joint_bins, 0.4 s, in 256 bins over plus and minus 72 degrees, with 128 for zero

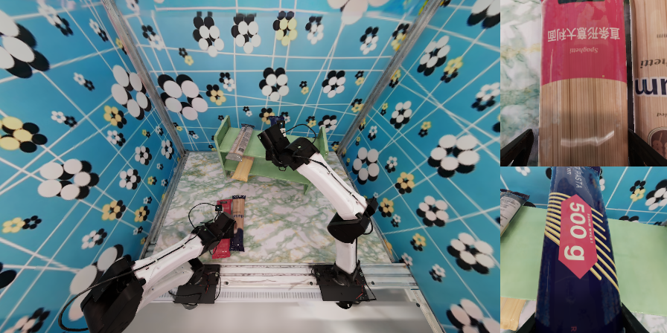R joints 44 117 138 -71 42 33, 419 -51 348, 81 -14 -57, -12 -99 8, 60. L joints -39 60 19 -26 -20 -38, 193 218 24, 50 3 -87, 5 -100 -1, 88. Camera -45 66 794, 64 1 -77, 0 -100 -1

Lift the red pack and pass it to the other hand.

125 128 118 132 122 130 100 128 128 128 129 128 128 240
